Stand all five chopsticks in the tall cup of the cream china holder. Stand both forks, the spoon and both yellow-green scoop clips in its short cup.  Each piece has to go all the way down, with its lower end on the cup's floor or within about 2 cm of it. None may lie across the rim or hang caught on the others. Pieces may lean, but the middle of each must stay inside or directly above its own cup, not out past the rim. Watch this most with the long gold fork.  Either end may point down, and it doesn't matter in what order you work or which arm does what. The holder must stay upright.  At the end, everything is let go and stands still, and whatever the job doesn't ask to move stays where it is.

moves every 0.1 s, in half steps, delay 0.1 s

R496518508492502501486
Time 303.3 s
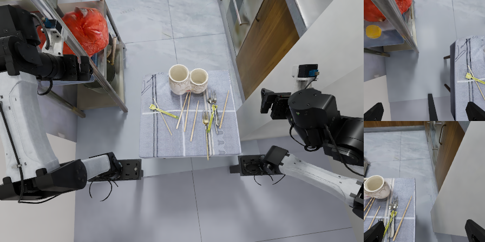C573 R574624316498556583600499503094 L420626330497588547600502502095

R489536515484504503486
R476568533470508504478
R459592548458510505485
R442616566443512510478
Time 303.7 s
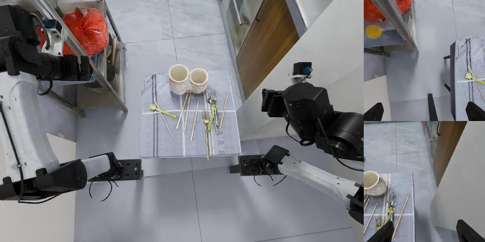C573 R573633319504567574600498497067 L420626330497588547600502502095

R431630576435516518486
R427640580433518522478
R423636577434520526485
R425630573440522528481
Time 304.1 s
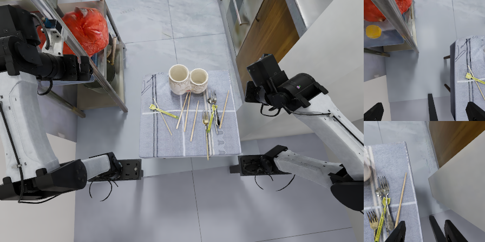C573 R566660331511592538599493487039 L420626330497588547600502502095

R429624572446524529489
R444622555452522525494
R456618537457520521500
R469596520469514516500
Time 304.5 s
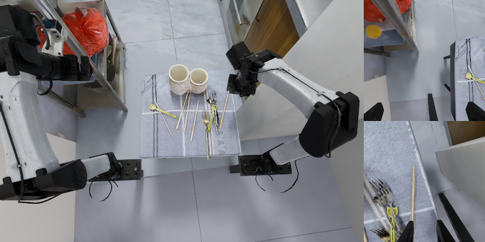C573 R558682339506600507597496477028 L420626330497588547600502502095

R477578515479512513500
R483552511491508511500
R489536509498506508500
R496522504500504506500
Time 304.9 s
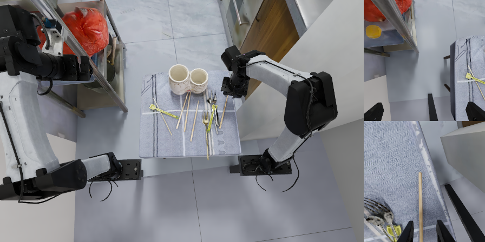C573 R555692342501600500596499473028 L420626330497588547600502502095

R500518496
R502514492
R504512492494502500500
R504512492494502498500
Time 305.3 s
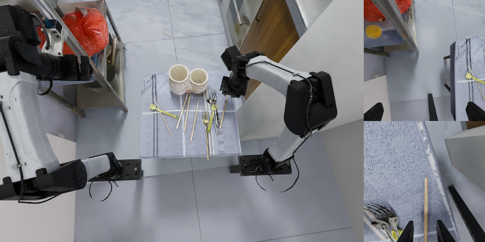C573 R555693342499600501596501473028 L420626330497588547600502502095

R506510492494502498500
R504506492
R504502494
R502500494
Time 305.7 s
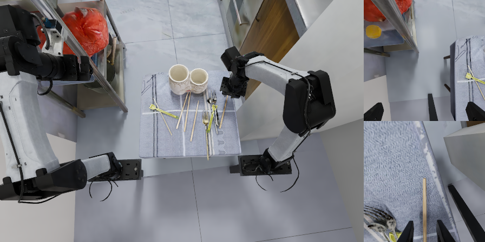C573 R555695342500600499596500472028 L420626330497588547600502502095

R502500496
hold
R500512498
R498522500
R498522500
R496522504
R495516510
R493516510
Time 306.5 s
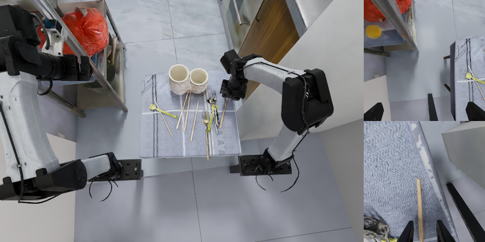C573 R556698340501600496596498472028 L420626330497588547600502502095

R495518510
R495518510
R495516510
R495514510
